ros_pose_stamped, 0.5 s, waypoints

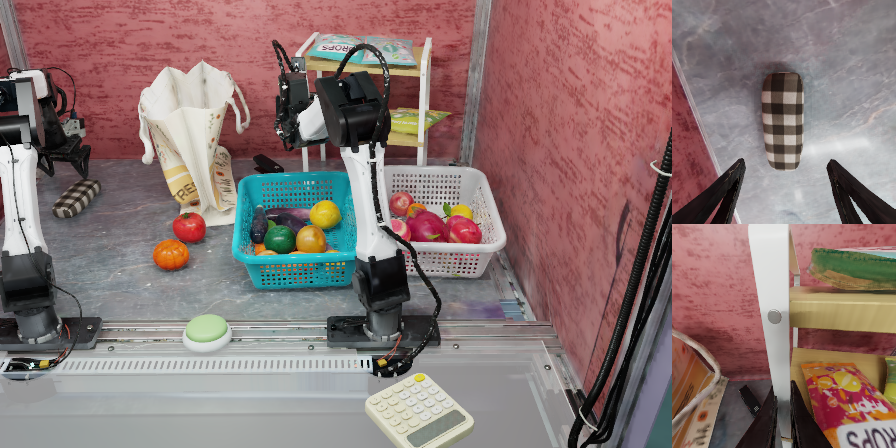R 554 -147 251, 100 -5 -6, -4 -100 1, 14. L 484 411 95, 22 -5 -98, -18 -98 1, 84. Camera -861 -207 761, 86 -1 -52, -1 -100 0
right_pose: {position: {x: 0.5535, y: -0.1467, z: 0.2510}, orientation: {x: 0.729, y: -0.014, z: 0.684, w: 0.018}}
right_gripper: {position: 0.0138}
left_pose: {position: {x: 0.4836, y: 0.4112, z: 0.0947}, orientation: {x: 0.990, y: -0.088, z: 0.110, w: 0.014}}
left_gripper: {position: 0.0844}

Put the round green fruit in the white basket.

right_pose: {position: {x: 0.5416, y: -0.1795, z: 0.2511}, orientation: {x: 0.732, y: -0.035, z: 0.680, w: 0.037}}
right_gripper: {position: 0.0073}
left_pose: {position: {x: 0.4836, y: 0.4112, z: 0.0947}, orientation: {x: 0.990, y: -0.088, z: 0.111, w: 0.013}}
left_gripper: {position: 0.0845}
